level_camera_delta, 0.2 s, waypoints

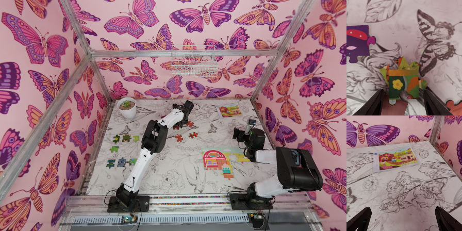R 438 785 524, 12 42 90, 99 3 -14, 92. L 34 863 643, -15 89 43, 94 -1 34, 58. Camera 879, 0 77 63, 100 0 0

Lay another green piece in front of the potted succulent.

R500500500500500500501 L501504500499501501495
